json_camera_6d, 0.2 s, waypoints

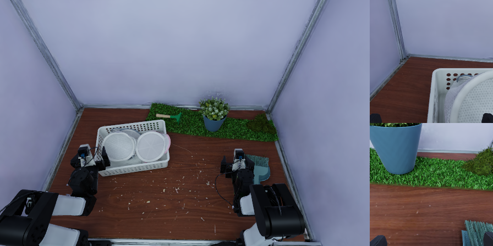R 229 162 926, 7 -58 81, 100 0 -8, 93. L -402 122 882, -24 -72 66, 97 -14 19, 93. Camera 907, 0 -63 -77
{"right": {"position": [0.229, 0.162, 0.926], "rotation": [-0.043, -0.812, -0.582, 0.997, 0.004, -0.079], "gripper": 0.093}, "left": {"position": [-0.402, 0.122, 0.882], "rotation": [0.042, -0.684, -0.729, 0.971, -0.144, 0.192], "gripper": 0.093}}

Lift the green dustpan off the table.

{"right": {"position": [0.237, 0.170, 0.920], "rotation": [-0.029, -0.840, -0.542, 0.997, 0.017, -0.079], "gripper": 0.093}, "left": {"position": [-0.402, 0.122, 0.882], "rotation": [0.042, -0.684, -0.729, 0.971, -0.144, 0.192], "gripper": 0.093}}
